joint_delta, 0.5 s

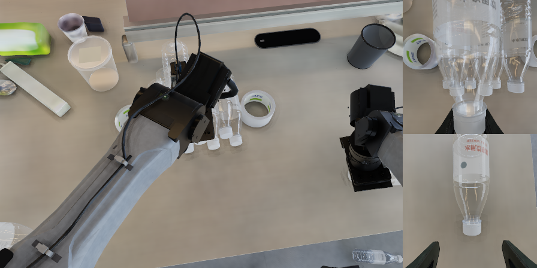R joints -18 87 56 -53 25 76, 237 -378 85, -3 -43 -90, -100 8 0, 74. L joints -38 105 94 -59 -15 -34, 358 9 167, 42 0 -91, -1 -100 -1, 30. Camera 101 10 700, 40 -6 -91, -14 -99 0

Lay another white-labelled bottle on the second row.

R489560412648494482499 L502514432573507499485
